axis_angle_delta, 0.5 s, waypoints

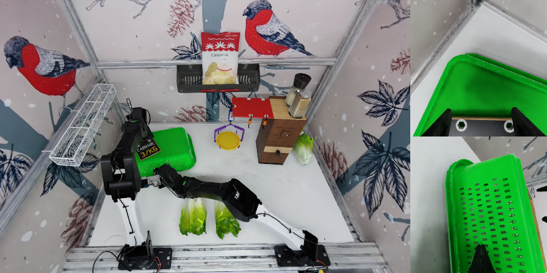R 372 319 47, 62 68 -38, 54 -3 84, 0. L 517 403 133, 47 32 -82, 56 -83 0, 69. Camera -130 67 884, 66 0 -75, -2 -100 -1

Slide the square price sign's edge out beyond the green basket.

right position: 0.1 0.1 0.2; rotation: 0.73 -0.57 -0.37 0.4
left position: 1.0 -0.3 -1.8; rotation: 0.06 -0.46 -0.89 1.3; gripper: 7.0
